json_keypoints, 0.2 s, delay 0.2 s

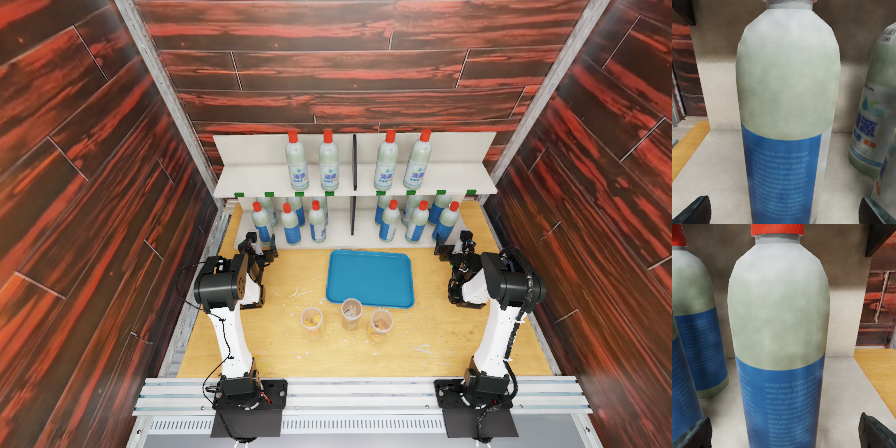R 479 -346 104, 100 1 -1, 1 -100 -1, 81. L 482 342 99, 100 2 -2, 2 -100 1, 83. Camera -107 63 902, 63 1 -78, 0 -100 -1
{"right": {"points": [358.7, -346.9, 105.7, 478.1, -295.1, 104.2, 479.3, -396.0, 103.6]}, "left": {"points": [361.6, 340.1, 101.9, 482.4, 290.6, 99.2, 480.8, 393.2, 98.6]}}

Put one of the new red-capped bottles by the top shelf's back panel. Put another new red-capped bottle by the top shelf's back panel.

{"right": {"points": [379.4, -340.3, 100.7, 498.9, -288.9, 99.0, 499.8, -389.5, 98.3]}, "left": {"points": [382.2, 337.9, 95.7, 502.6, 288.0, 93.1, 501.8, 389.4, 92.5]}}
